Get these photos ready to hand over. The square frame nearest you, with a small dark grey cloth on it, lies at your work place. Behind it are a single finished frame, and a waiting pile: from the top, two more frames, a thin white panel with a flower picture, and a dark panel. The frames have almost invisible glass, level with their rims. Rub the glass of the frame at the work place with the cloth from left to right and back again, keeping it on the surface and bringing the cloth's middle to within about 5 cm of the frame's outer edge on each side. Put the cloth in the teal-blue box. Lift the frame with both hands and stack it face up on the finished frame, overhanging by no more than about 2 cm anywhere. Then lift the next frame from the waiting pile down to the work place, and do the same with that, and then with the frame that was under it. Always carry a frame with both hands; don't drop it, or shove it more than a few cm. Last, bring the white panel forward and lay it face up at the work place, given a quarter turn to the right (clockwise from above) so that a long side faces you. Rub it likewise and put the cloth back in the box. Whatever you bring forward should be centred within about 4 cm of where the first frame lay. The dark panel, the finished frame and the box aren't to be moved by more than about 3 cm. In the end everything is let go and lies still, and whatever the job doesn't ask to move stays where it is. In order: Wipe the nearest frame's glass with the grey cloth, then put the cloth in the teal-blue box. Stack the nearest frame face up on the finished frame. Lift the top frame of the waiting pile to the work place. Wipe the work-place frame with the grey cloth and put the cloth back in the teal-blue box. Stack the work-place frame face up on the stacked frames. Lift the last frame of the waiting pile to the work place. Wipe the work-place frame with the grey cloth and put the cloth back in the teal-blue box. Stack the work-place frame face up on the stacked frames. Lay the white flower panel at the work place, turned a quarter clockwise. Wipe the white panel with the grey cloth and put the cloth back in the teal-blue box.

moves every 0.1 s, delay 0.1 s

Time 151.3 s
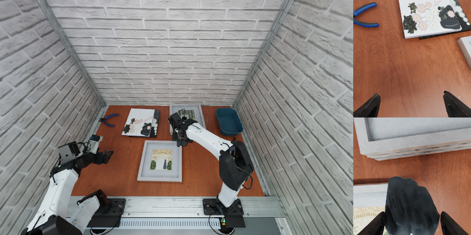C551 R508676353503594534599501490074 L397675333515571569598501478083

R470496490503506499500
R464495489504506500500
R468495491504504500500
R469496490504505500500
R469497491504506500500
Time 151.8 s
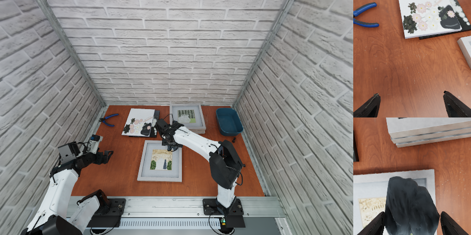C551 R494678347504594533599500488074 L397675333515571569598501478083

R462498488504505499500
R469498489504504500500
R470499489504504499500
R471500489504505499500
R463500488504505499500
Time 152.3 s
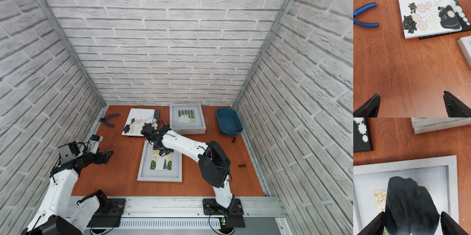C551 R482680341505594533599500485074 L397675333515571569598501478083

R470500489504504500500
R471501488503504499500
R471501488503505499500
R463502487504504499500
R472502487504503499500
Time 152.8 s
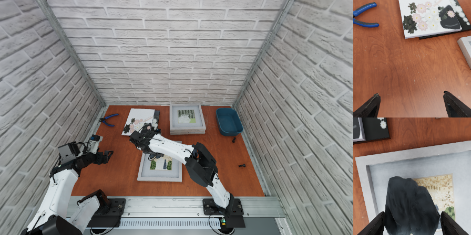C551 R468683337505594534598501482074 L397675333515571569598501478083

R473504485503503498500
R475504487503504498500
R471504489504504499500
R478503489503503498500
R488507490503502497500
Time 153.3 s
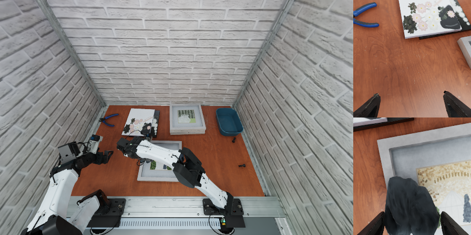C551 R454687331505594534598503480074 L397675333515571569598501478083

R493508495503502497500
R496510497503502497500
R494510498504502498500
R494507498504501499500
R494504498504500500500
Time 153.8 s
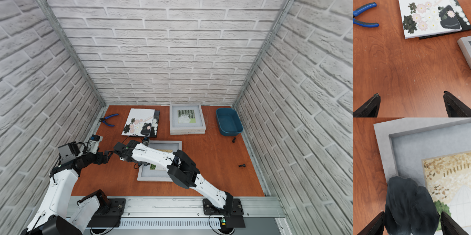C551 R452692329508594533597500477074 L397675333515571569598501478083

R494503500505500500500
R496506500504500499500
R498509500504500498500
R499510499504500498500
R500509499504500498500
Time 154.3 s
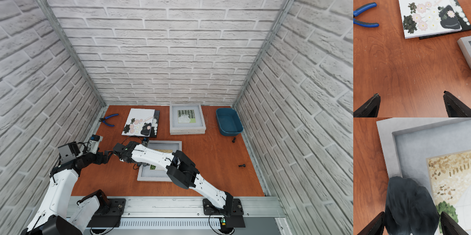C551 R451693329506594534597502477074 L397675333515571569598501478083

R499506499503500498500
R500505498
R501505498
R501505498
R500505498
R501505498
R500505498
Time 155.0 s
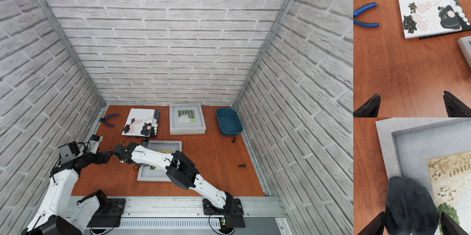C551 R451694329507593536597502477074 L397675333515571569598501478083

R500505498
R500505498
R500504498
R500504499
R500504498
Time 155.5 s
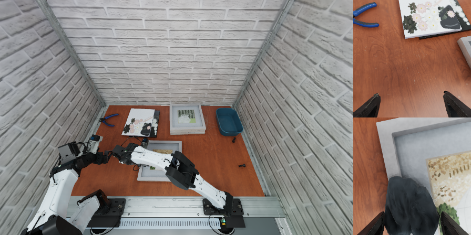C551 R451694329508593537597501477074 L397675333515571569598501478083

R500504499
R511504498
R522505498
R537505498
R548506498497499497500
R552507498496499496500
R554507500496499496500
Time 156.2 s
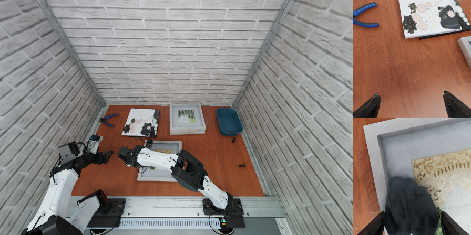C551 R458693328505592540597505478074 L397675333515571569598501478083

R554507501496499496500
R555507500496499497500
R556507499496499497500
R557507498495499496500
R556507497495499496500
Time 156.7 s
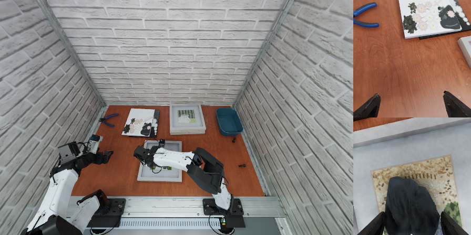C551 R476693328505591541597505477074 L397675333515571569598501478083

R556507496495499496500
R557507494495499496500
R557507493494498496500
R553507493494498496500
R549507492494498496500
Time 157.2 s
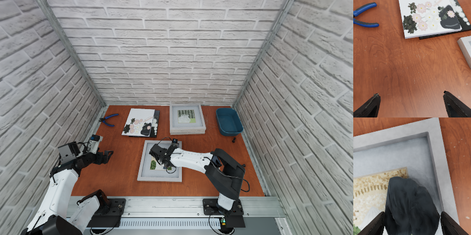C551 R494693329505591542597505476074 L397675333515571569598501478083

R535507491494497496500
R524506491493497496500
R503506491493497497500
R490505491493498497500
R475505491494498497500
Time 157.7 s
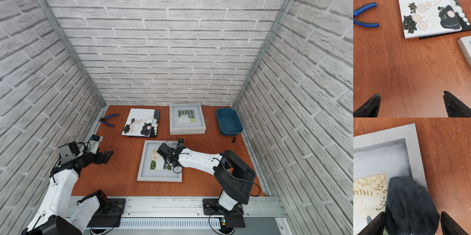C551 R501694329507591541597503477074 L397675333515571569598501478083

R464504492495499499500
R456504491495499501500
R470504490494499501500
R472504489494499501500
R469504489494499501500
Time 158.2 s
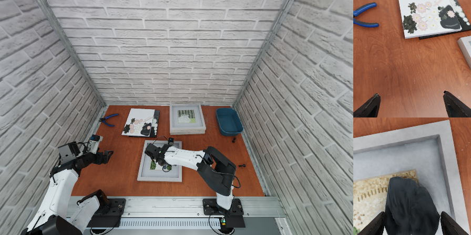C551 R488694330510590541597500477074 L397675333515571569598501478083

R457504489494499502500
R467504489494498502500
R469504489494499501500
R467504489493499501500
R456503490494499502500
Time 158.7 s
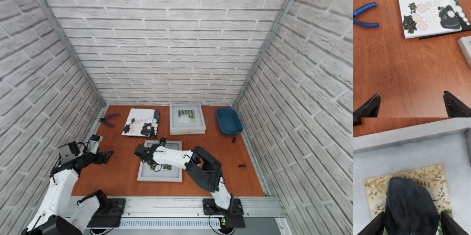C551 R475694331510590542597500476074 L397675333515571569598501478083

R468504488494498501500
R470504489494499501500
R467504490494500501500
R457503491494499502500
R469504489494499501500
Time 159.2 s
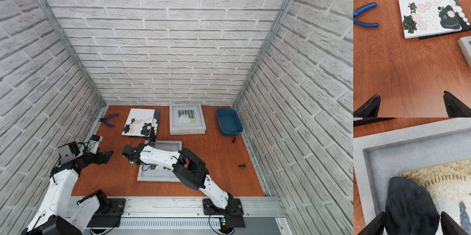C551 R460694332510590542597500477074 L397675333515571569598501478083

R473503489494499501500
R473503490494500501500
R478503491494499501500
R488504489494499501500
R498491490494500501500
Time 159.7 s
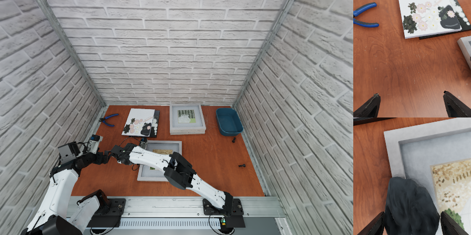C551 R449694332510590541597500477074 L397675333515571569598501478083

R499478491494500502500
R514467498495499502500
R530458506496497501500
R542456514498497502500
R544453521499497504500
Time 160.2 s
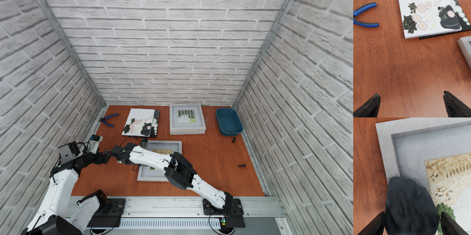C551 R453693329512592536597496478074 L397675333515571569598501478083

R539452527502497507500
R521457522503496509500
R520460519503495509500
R522463518503494508500
R531462520503494507500
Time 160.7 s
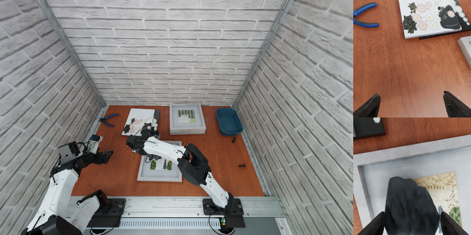C551 R469687336514593534597494478074 L397675333515571569598501478083

R523462519503496508500
R524461522504496508500
R526463521504495508500
R533465520504494507500
R524465517504495507500
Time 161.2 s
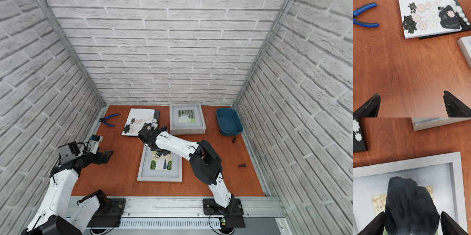C551 R482684342513594533598494480074 L397675333515571569598501478083

R524465520505495507500
R525467521505495507500
R533469520504494506500
R525468517504495506500
R526468519505495507500
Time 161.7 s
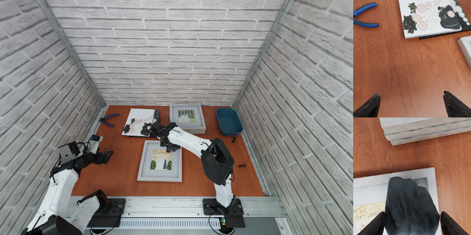C551 R496681348512594532598493482074 L397675333515571569598501478083

R528469520506494507500
R533471520505494506500
R526470518506495506500
R526471520507494506500
R528473519506493506500
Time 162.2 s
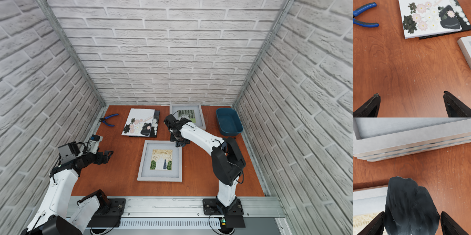C551 R509679354511594531598494482074 L397675333515571569598501478083

R533473521506493506500
R525472519507494506500
R525472519508494506500
R526473519508493505500
R530473521507493505500
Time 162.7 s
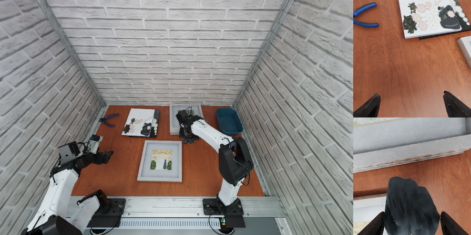C551 R522679359510595530599495485074 L397675333515571569598501478083

R526472520508494505500
R522472518508494505500
R516472515509494505500
R514472514509494505500
R513472513509495504500
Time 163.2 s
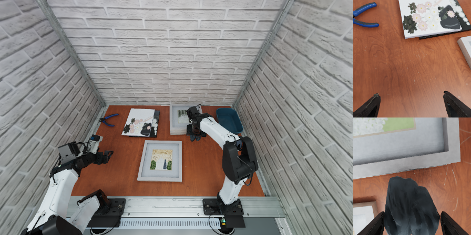C551 R533680364508595529599495487074 L397675333515571569598501478083

R512471512509495504500
R509471511509495504500
R507471511509496504500
R507471511509496504500
R507471511509497504500
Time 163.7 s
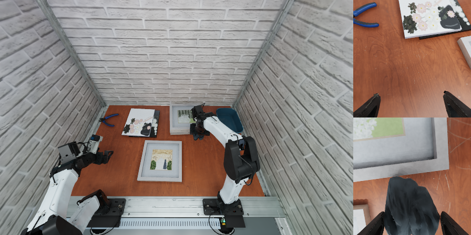C551 R538680366507595529599496489074 L397675333515571569598501478083

R507471512509497504500
R504471511509497504500
R501471511509497504500
R499470510510497504500
R499470510510497504500
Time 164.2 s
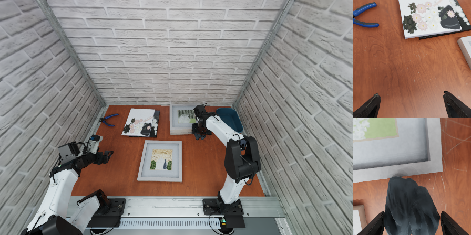C551 R540680366507596529599496490074 L397675333515571569598501478083

R499471510510498504500
R499471510510498504500
R499472509509498504500
R499477508507499503500
R499486506504499502500
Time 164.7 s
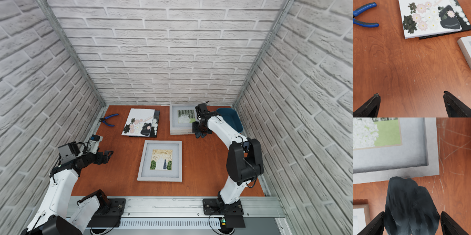C551 R540675368504594534600499492074 L397675333515571569598501478083

R499496503
R499503499
R500503499
R501503499
R501503499
R500503499
R500503499
R500503499
R500503499
R501503499
R500503499
R500503499
R500503499
R500503499
R500503499
R500503499
R500502499
R510502503
R519502508
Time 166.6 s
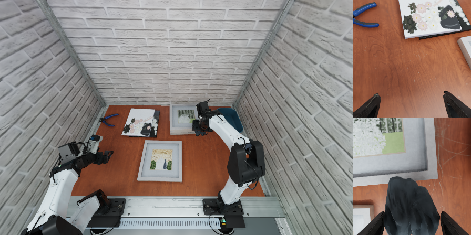C551 R540672369502593537600501493074 L397675333515571569598501478083

R531501514500499500500
R537498518
R537495521502495500500
R535494522502494500500
R534495521502493500500
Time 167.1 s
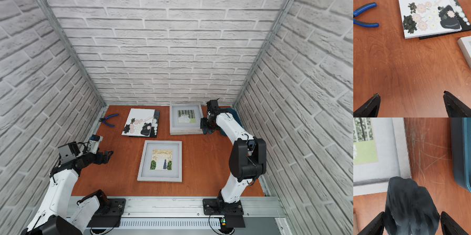C551 R555674374504593535599500489074 L397675333515571569598501478083

R534496521502493500500
R524497515501493500500
R524496515501493500500
R526496516501493500500
R532495519501494500500
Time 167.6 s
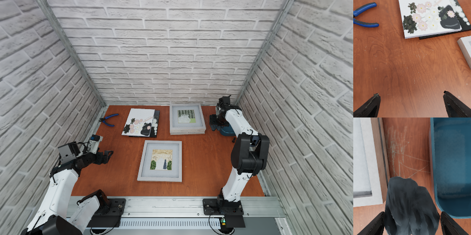C551 R569673381504593536600499492074 L397675333515571569598501478083

R526496515501495501500
R527497514500495501500
R527497514500494501500
R531497518501494501500
R523498513500494501500
